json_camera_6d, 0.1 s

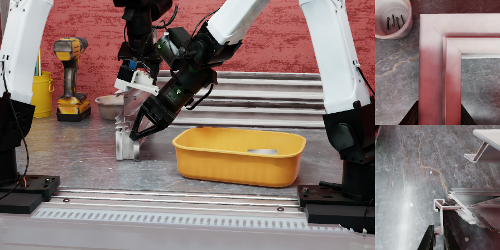R -103 16 1136, -70 68 24, 11 -22 97, 10. L -102 -105 1329, 3 76 65, 99 6 -12, 37. Camera 351, 0 -97 -24
{"right": {"position": [-0.103, 0.016, 1.136], "rotation": [-0.710, -0.700, -0.079, 0.113, -0.223, 0.968], "gripper": 0.010}, "left": {"position": [-0.102, -0.105, 1.329], "rotation": [0.133, -0.644, 0.754, 0.991, 0.060, -0.124], "gripper": 0.037}}

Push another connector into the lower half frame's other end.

{"right": {"position": [-0.103, 0.015, 1.142], "rotation": [-0.709, -0.701, -0.082, 0.128, -0.242, 0.962], "gripper": 0.000}, "left": {"position": [-0.100, -0.104, 1.335], "rotation": [0.122, -0.649, 0.751, 0.992, 0.057, -0.112], "gripper": 0.000}}
